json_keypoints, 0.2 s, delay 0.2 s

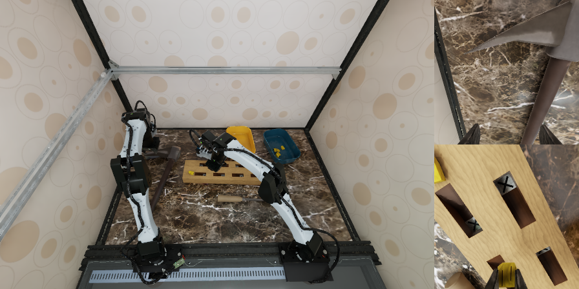R 370 70 107, 15 14 -98, 84 -54 5, 16. L 436 393 157, 9 10 -99, -4 -99 -11, 55. Camera -127 72 886, 64 -2 -77, -2 -100 1
{"right": {"points": [352.3, 53.3, 223.9, 355.1, 80.1, 105.6, 385.6, 60.7, 107.4]}, "left": {"points": [425.5, 381.2, 276.1, 434.6, 355.8, 153.3, 437.8, 430.8, 161.2]}}

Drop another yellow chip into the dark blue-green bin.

{"right": {"points": [384.4, -10.3, 245.9, 396.4, 10.5, 127.9, 412.6, -3.3, 129.0]}, "left": {"points": [425.7, 381.1, 276.2, 434.6, 355.5, 153.3, 437.8, 431.1, 161.3]}}
